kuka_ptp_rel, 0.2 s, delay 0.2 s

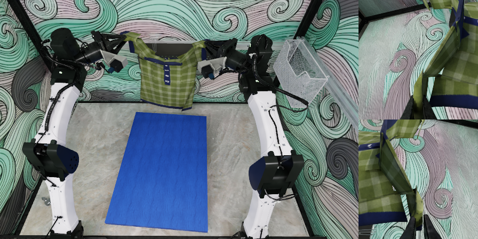R joints 4 111 124 -6 -45 -94, 522 -153 515, 66 75 8, -17 4 98, 11. L joints -4 125 144 -6 52 89, 547 136 521, 55 -82 13, 20 -2 -98, 11. Camera -117 -55 885, 64 0 -77, 0 -100 1

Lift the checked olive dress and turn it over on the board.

R: PTP_REL {A1 -0.01, A2 0.05, A3 0.18, A4 0.03, A5 -0.13, A6 -0.20}
R: GRIP(0.0)
L: PTP_REL {A1 -0.12, A2 0.42, A3 1.08, A4 -0.42, A5 0.15, A6 0.00}
L: GRIP(0.0)
